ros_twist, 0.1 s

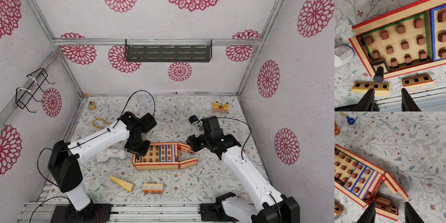R 276 -173 180, 50 39 -77, 50 -86 -11, 42. L 230 76 134, 0 0 -100, -30 -95 0, 39. Camera -130 -65 890, 63 1 -77, 0 -100 -1

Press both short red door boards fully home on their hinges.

right_twist: {linear: {x: -0.023, y: -0.010, z: -0.050}, angular: {x: -0.47, y: 0.12, z: 0.52}}
right_gripper: {position: 0.042}
left_twist: {linear: {x: -0.003, y: 0.039, z: -0.040}, angular: {x: 0.01, y: 0.00, z: 0.63}}
left_gripper: {position: 0.039}
